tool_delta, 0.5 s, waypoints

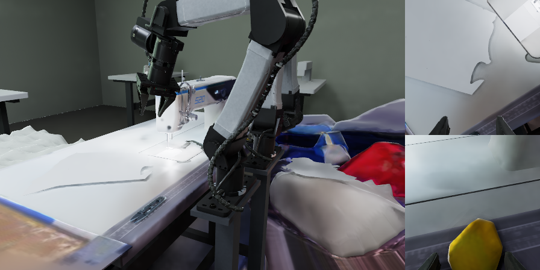R 169 319 1083, -69 49 52, 62 4 78, 61. L -132 157 767, -28 93 21, 90 18 41, 46. Camera 332, 0 27 96, 100 -1 0

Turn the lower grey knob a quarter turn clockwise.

R500509498497499497501 L500500500500500500501
